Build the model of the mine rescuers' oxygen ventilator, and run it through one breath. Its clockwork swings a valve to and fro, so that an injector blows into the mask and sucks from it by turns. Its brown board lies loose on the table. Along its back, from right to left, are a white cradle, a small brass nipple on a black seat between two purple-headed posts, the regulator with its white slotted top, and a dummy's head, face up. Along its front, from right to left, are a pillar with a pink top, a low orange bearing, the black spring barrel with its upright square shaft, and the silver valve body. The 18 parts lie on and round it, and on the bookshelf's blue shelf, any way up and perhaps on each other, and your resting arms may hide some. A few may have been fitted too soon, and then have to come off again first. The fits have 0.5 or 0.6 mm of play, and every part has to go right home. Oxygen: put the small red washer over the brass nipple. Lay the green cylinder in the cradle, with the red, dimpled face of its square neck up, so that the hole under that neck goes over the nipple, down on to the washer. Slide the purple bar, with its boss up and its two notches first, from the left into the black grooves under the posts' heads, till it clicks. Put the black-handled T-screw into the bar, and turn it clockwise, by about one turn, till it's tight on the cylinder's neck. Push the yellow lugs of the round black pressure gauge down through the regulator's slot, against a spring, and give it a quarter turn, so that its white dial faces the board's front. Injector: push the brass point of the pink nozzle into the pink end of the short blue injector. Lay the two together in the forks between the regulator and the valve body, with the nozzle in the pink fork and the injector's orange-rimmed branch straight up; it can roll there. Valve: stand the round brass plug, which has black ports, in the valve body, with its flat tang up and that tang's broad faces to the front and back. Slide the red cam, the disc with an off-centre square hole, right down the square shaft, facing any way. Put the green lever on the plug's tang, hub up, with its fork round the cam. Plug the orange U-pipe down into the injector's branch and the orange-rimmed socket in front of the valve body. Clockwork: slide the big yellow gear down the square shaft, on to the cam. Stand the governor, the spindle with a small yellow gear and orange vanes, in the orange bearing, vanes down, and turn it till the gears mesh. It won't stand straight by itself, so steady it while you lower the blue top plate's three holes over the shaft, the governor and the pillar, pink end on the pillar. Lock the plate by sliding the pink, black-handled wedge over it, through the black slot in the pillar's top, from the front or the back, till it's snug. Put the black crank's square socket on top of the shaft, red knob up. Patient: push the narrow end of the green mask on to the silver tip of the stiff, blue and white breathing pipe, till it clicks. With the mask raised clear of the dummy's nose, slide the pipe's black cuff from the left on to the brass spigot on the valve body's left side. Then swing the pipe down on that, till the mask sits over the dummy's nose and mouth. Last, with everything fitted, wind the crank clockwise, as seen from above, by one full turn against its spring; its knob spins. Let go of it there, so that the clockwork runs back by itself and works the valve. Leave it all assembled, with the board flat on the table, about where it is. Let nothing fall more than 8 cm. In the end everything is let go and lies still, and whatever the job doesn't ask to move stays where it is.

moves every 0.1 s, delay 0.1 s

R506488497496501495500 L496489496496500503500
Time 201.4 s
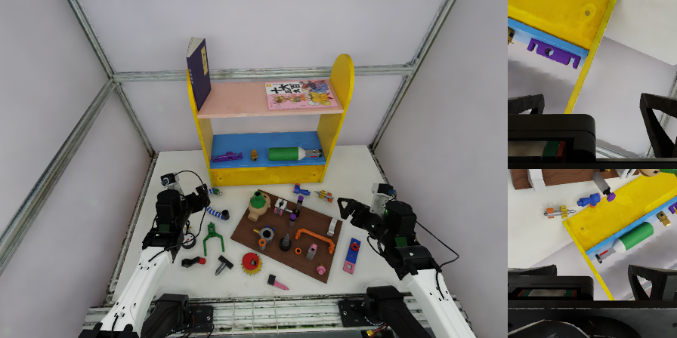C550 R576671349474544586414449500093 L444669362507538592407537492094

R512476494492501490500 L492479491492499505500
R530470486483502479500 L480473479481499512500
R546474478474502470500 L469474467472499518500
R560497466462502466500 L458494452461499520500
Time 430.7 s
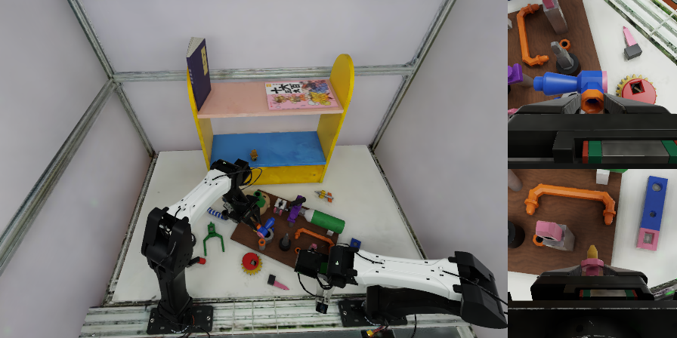C550 R554707309512592538596500471028 L500684334550582470437511424022

L502502500519519494490
L502504499523523494490
L502506501525525494490
L501508503526525495490
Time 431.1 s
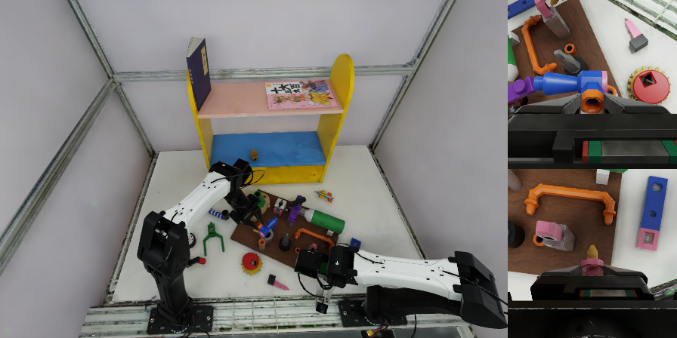C550 R554707309512592538596500471028 L501684334551583477426529439022

L501509504527526496490
L501508505527526496490
L502507506528526496490
L502507506528526496490
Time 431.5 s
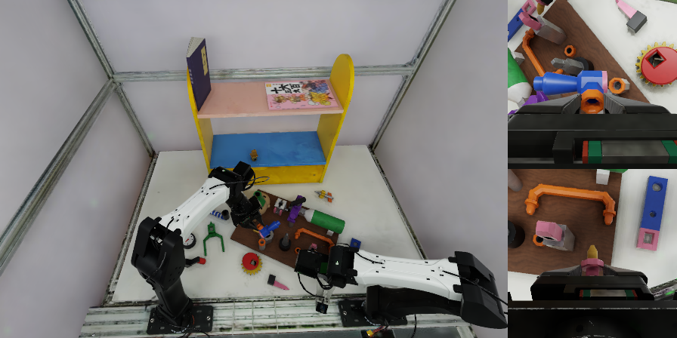C550 R554707309512592538596500471028 L502685334551584483417544466022

L502507507529526496490
L503507507529526497490
L503506508530526497490
L504506509530526498490
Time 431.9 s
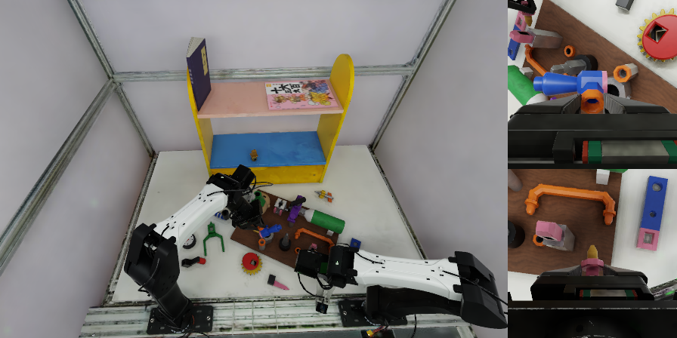C550 R554707309512592538596500471028 L502686334552585492414552498022

L504505509531526498490
L504505510531526498490
L504505510531526499490
L505504511532525499490
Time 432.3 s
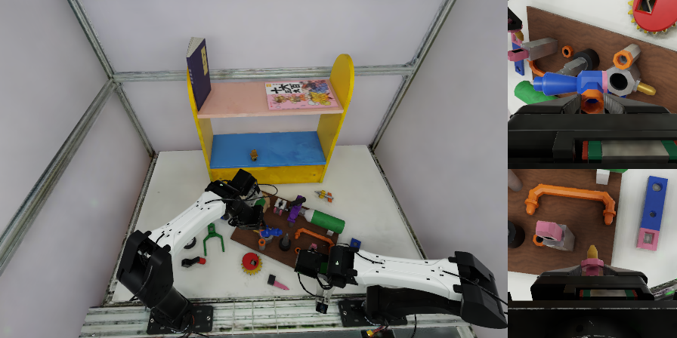C550 R554707309512592538596500471028 L503687334553585500419551530022

L506504511532525499490
L506503511533525500490
L506502512533524500490
L507501512534524500490
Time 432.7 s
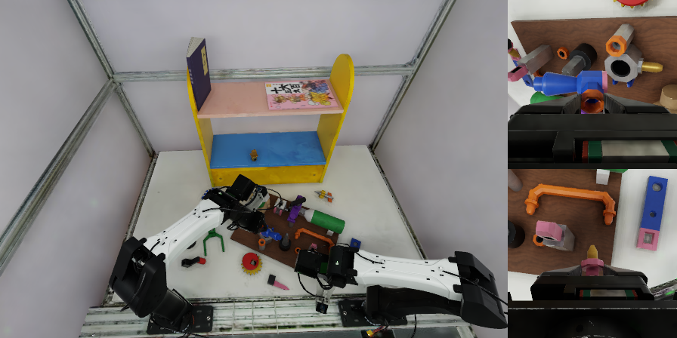C550 R554707309512592538596500471028 L504688335555583508430540560022

L507501513534524500490
L507500513535523501490
L507499514535523501490
L508498513535522502490
